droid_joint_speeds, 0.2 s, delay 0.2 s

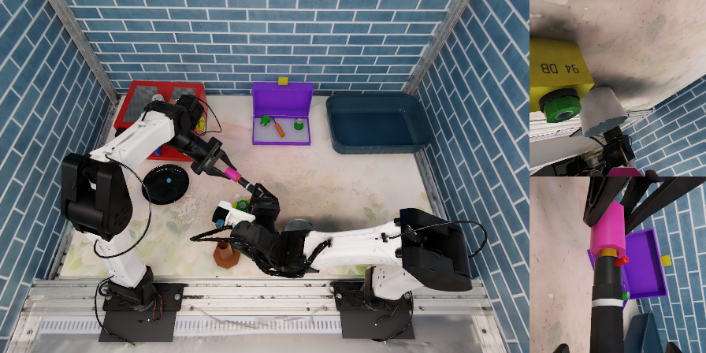R joints 79 87 45 8 64 -40, 222 5 170, 95 16 -26, 29 -25 92, 54. L joints -17 106 88 -69 47 -60, 299 80 159, -20 -70 -69, 70 -59 41, 25. Camera -118 -8 833, 51 -1 -86, -1 -100 1

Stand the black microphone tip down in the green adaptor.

[-0.07, 0.08, -0.02, 0.24, -0.06, -0.14, 0.42, 0.00, 0.00, 0.00, 0.00, 0.00, 0.00, 1.00]
